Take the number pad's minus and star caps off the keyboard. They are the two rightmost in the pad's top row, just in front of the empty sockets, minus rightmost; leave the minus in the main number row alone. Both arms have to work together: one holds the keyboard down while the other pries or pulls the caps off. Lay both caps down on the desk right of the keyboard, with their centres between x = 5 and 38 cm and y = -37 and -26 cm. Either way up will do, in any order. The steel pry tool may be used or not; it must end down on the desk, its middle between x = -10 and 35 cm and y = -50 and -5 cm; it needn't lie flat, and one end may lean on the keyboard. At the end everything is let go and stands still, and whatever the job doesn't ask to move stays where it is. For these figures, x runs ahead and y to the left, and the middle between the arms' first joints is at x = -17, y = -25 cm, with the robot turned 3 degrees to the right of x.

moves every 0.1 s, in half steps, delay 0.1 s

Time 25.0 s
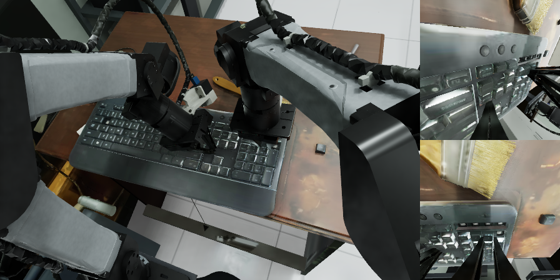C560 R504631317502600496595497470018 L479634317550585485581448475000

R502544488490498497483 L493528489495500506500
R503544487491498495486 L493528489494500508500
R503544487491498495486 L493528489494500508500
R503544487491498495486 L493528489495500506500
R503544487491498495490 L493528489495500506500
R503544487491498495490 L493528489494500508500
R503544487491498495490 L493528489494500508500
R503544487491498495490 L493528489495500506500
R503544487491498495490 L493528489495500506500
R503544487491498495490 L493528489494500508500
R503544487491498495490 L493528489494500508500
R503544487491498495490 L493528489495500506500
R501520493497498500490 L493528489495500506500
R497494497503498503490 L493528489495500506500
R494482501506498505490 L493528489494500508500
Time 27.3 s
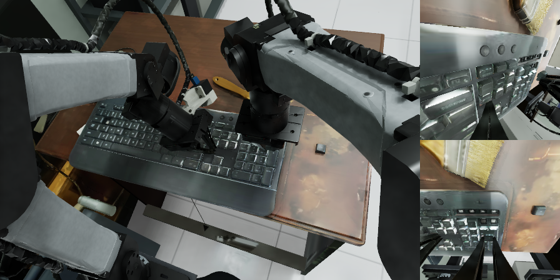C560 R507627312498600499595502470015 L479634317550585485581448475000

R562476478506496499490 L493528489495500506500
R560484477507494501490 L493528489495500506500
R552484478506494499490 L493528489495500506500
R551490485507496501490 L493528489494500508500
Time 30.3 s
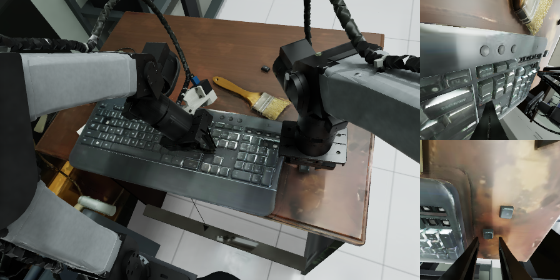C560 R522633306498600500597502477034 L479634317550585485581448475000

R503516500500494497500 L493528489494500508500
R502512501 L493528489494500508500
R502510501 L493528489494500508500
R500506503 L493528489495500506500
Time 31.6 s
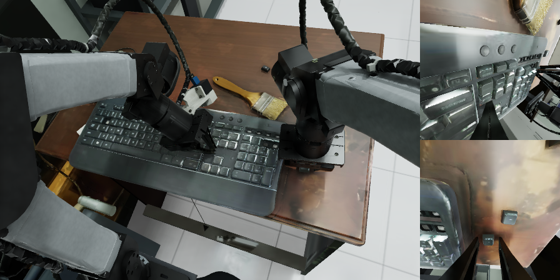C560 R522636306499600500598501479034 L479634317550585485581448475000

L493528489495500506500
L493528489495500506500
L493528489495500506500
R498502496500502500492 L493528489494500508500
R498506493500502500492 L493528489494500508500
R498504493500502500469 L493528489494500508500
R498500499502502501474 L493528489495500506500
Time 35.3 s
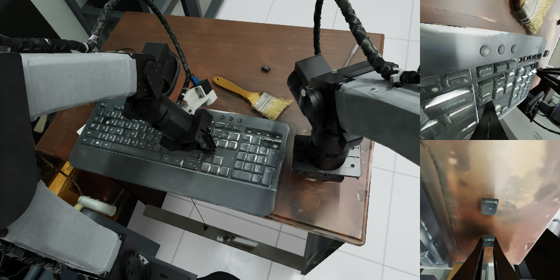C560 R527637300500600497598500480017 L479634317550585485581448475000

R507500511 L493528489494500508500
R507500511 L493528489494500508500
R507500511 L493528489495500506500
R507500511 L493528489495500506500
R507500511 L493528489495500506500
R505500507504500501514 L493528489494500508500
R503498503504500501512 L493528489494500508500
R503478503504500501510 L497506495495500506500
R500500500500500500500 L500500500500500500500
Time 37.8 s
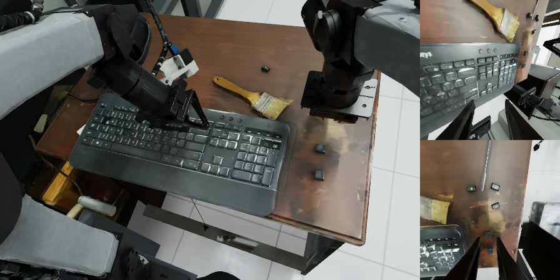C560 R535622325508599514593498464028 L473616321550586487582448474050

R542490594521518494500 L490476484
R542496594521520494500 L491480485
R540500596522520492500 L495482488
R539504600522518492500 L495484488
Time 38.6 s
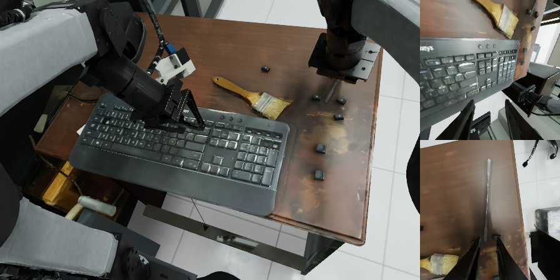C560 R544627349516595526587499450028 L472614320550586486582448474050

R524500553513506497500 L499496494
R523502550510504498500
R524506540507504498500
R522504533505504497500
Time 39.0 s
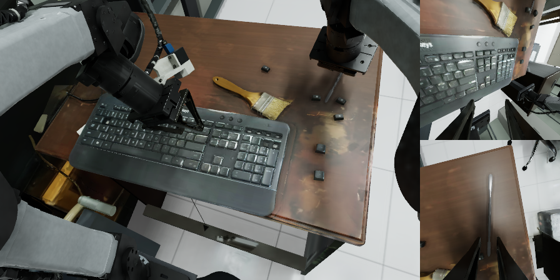C560 R545628355518594529585500448028 L472613319550586485582448474050

R520504527
R516502524
R516504524
R519504524
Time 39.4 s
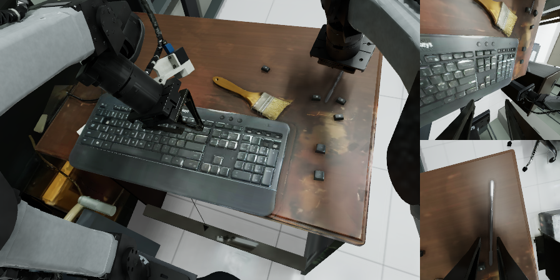C560 R547630359518594530585500447028 L472613319550586485582448474050

R519502521
R517498517
R515496513
R514492511
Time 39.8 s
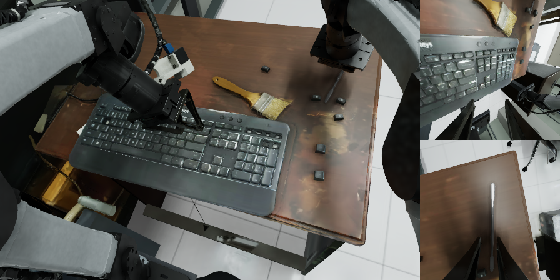C560 R547632361518594530585500447028 L472613319550586485582448474050

R514494511
R514494511
R512494510
R509496508
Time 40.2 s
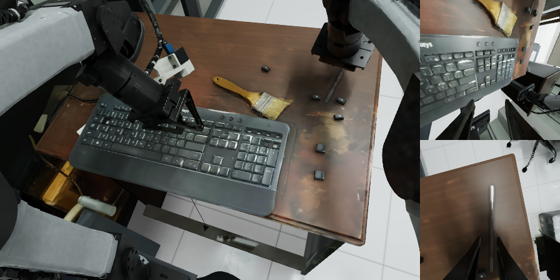C560 R548631361519594530584500446028 L472613319550586485582448474050

R505500504
hold
hold
hold
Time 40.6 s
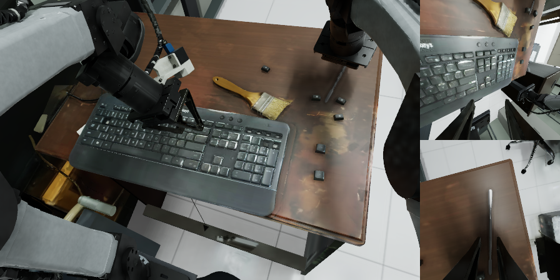C560 R549631362520593531584500446028 L472613319550586486581448474050

R500512497499498502492
R504522495499498502492
R505526494499500502495
R504526495
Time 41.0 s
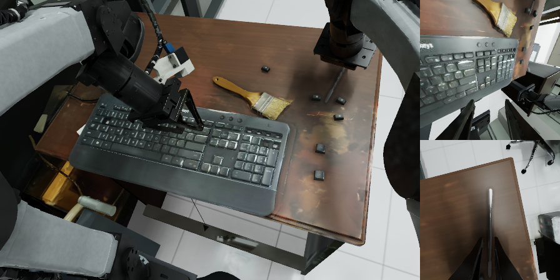C560 R549633361520593530585499447020 L472613319550586486581448474050

R500514503
R498510506506500502500
R497510503
R499510502
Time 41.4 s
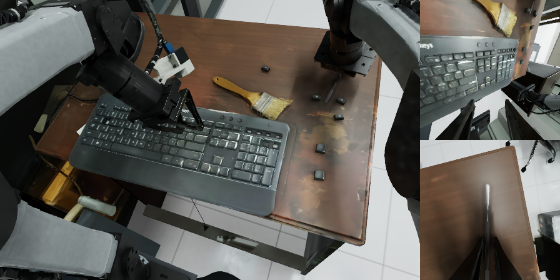C560 R550636361520594529584499446020 L472613319550586486581448474050

R497512497
R498514493
R498514490
R497514487
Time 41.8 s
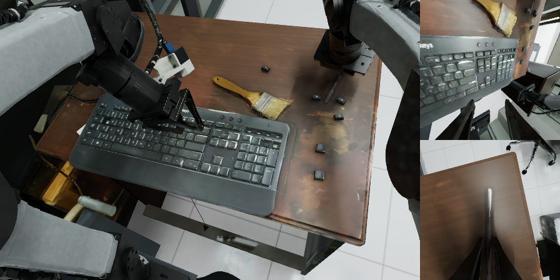C560 R550637363520592533584501446020 L472613319550586486581448474050

R497514487
R496514486
R497514485
R497514485
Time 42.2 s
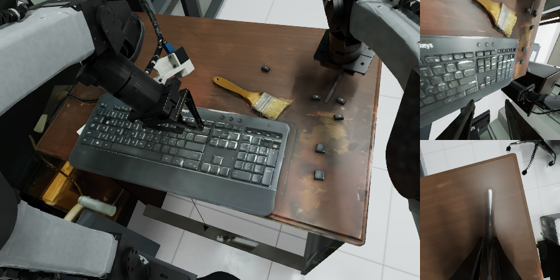C560 R550637363520592533584501446020 L472613319550586486581448474050

R496512486495500503500
R496514486493500502500
R497514485493500502500
R497512487493500502495
R500510490493500502495
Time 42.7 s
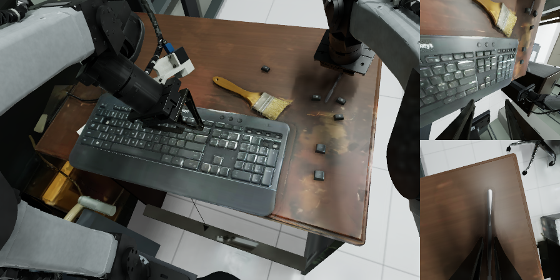C560 R550637363520592533584501446020 L472613319550586486581448474050

R500508490493500502493
R500508490493500502494
R500508490496500502495
R501508493496500502495
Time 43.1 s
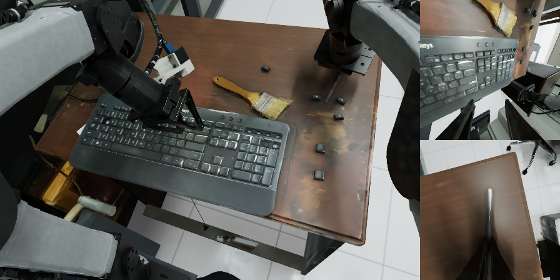C560 R550637363520592533584501446009 L472613319550586486581448474050

R501510493496500502495
R501510493496500502495
R502508491496500502495
R501508493496500502506
R501508493
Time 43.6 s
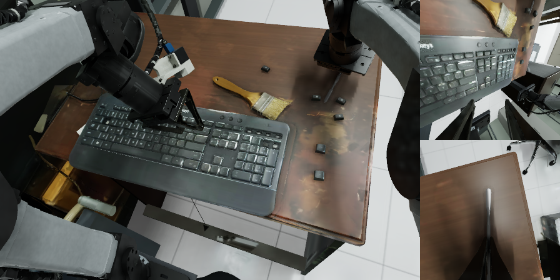C560 R550637363520592533584501446007 L472613319550586486581448474050

R501508493
R501498496
R501486498497500500500
R495482491
R487482484
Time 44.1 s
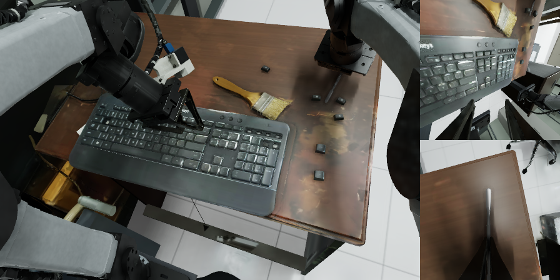C560 R550636362520593531584500446007 L472613319550586486581448474050

R476482472
R471482463
R472480464
R469482472
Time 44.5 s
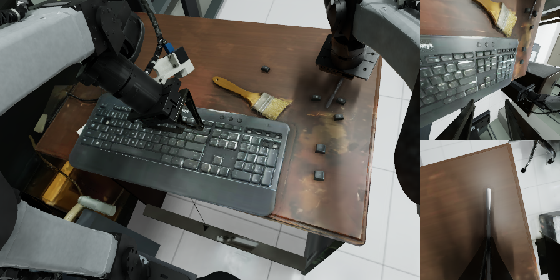C560 R550637358520593531584500446007 L472613319550586486581448474050

R468484479
R468486476
R467486478
R468490479
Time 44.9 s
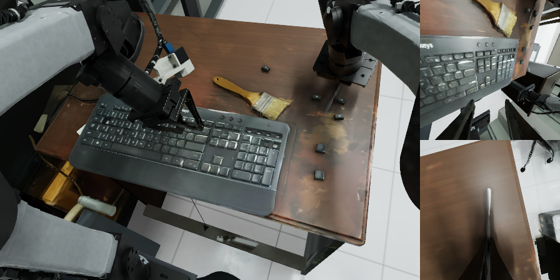C560 R549637355521593532584500446007 L472613319550586486581448474050

R468494482
R472494484
R473498486
R473500486
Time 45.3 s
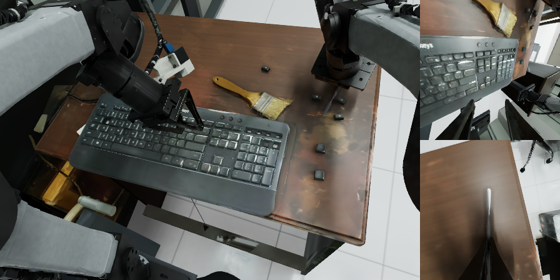C560 R548636354521592533584500445007 L472613319550586486581448474050

R473500486
R473500486
R473500486
R473500486
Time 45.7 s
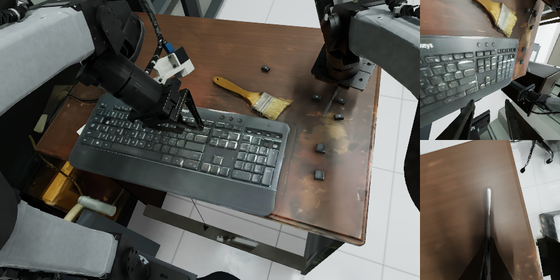C560 R548637354521592533584500445007 L472613319550586486581448474050

R473500486
R473500486
R475500487
R473500486
R485498493499498502514
R498496499500500500510
R497486500502500501507
R494476501
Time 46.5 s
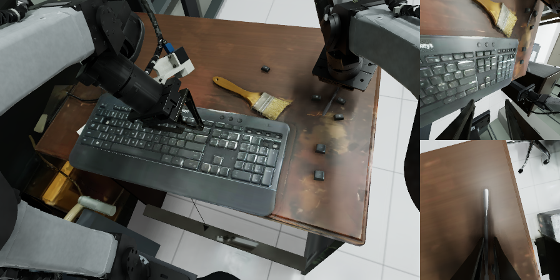C560 R549636354523592533583498445018 L472613319550586486581448474050

R490456497
R490434497
R501404483503498503533
R512374473506498502533
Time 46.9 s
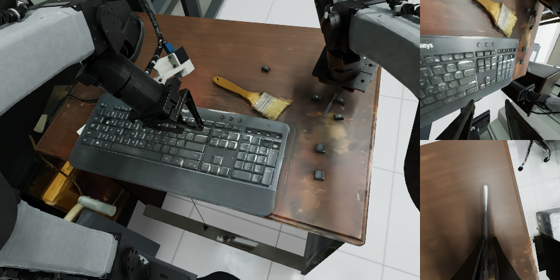C560 R548636351523593529583497445026 L472613319550586486581448474050

R529358459513498503516
R539354447516500503500
R536384450514500501500
R524418468513498500500
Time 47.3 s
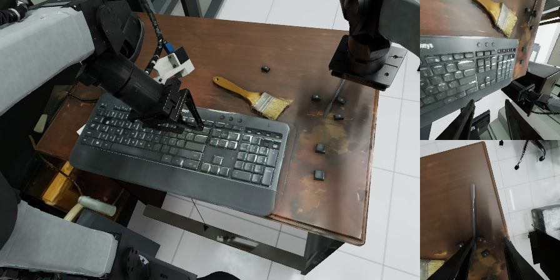C560 R554622343522593528583497444050 L472613319550586486581448474050

R510446482510496500500
R503458487510496500500
R504452493512496502500
R503444500516498503500
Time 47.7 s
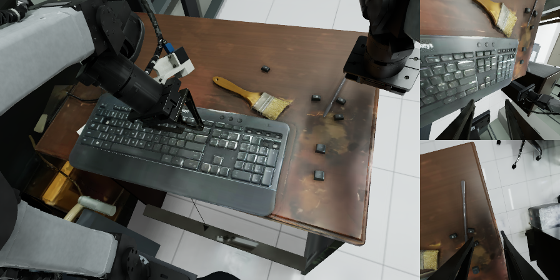C560 R556620337522594526583496445050 L472613319550586486581448474050

R505438504517498501500
R504440501517498501500
R503444500517498501500
R503446503517498501500
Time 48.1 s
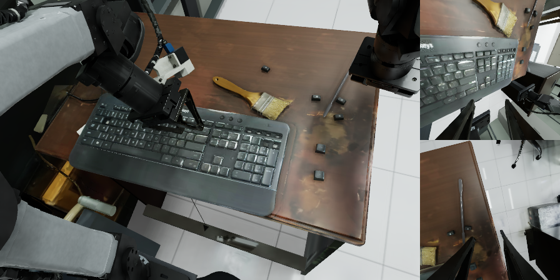C560 R558619336521594526584496445050 L472613319550586486582448474050

R500448510518498500500
R497448516518500500500
R496450517518500500500
R496450517518500500500
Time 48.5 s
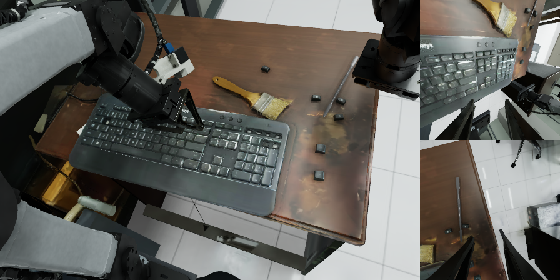C560 R558618334521594526584496445050 L472613319550586486582448474050

R496450517518500500500
R496454517516500500500
R497468513511500499500
R500486510
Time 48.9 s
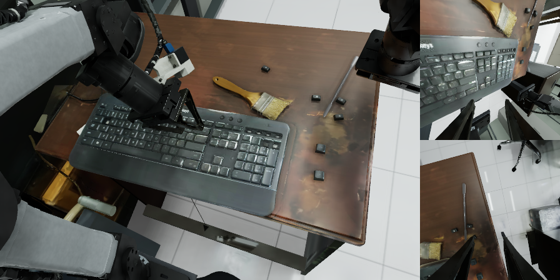C560 R558613335521593531584499445050 L472613319550586486582448474050

R501494508
R502496507
R502496504
hold
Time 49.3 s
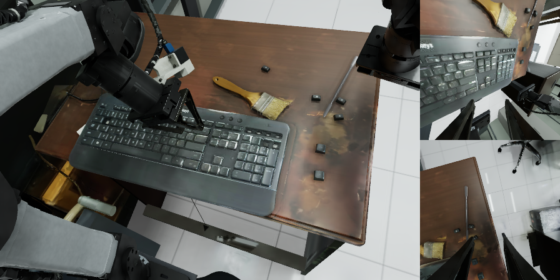C560 R558612336521592533584500445050 L472613319550586486582448474050

hold
hold
hold
hold
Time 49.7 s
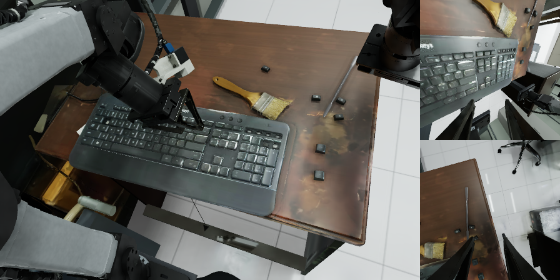C560 R559612336522592533584500445050 L472613319550586486582448474050

hold
hold
hold
hold
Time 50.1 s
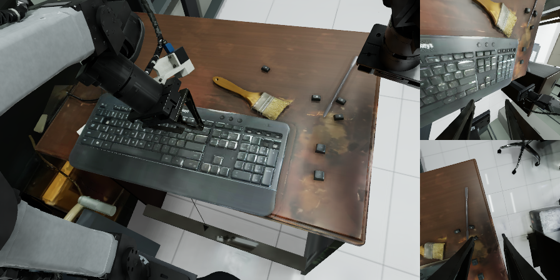C560 R559612336522592533584500445050 L472613319550586486582448474050

hold
hold
hold
hold
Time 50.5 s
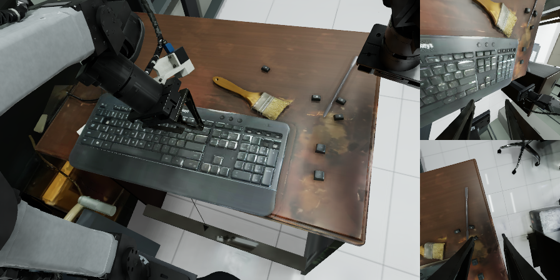C560 R559612336522592533584500445050 L472613319550586486582448474050

done
